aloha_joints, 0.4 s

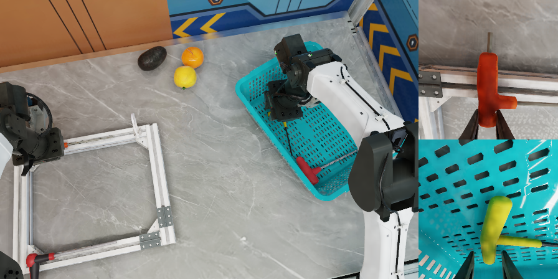R joints 5 135 112 -61 -9 94, 474 -232 20, 9 18 -98, -100 -3 -9, 31. L joints 2 126 105 -60 0 0, 462 323 55, 15 1 -99, 4 -100 -1, 20. Camera 160 7 774, 34 -8 -94, -20 -98 1
[0.032, 2.203, 1.830, -1.054, -0.004, 0.002, 0.22, 0.092, 2.363, 1.950, -1.070, -0.166, 1.632, 0.33]

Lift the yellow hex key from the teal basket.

[0.029, 2.212, 1.837, -1.061, -0.006, -0.010, 0.00, 0.092, 2.364, 1.950, -1.068, -0.166, 1.632, 0.00]
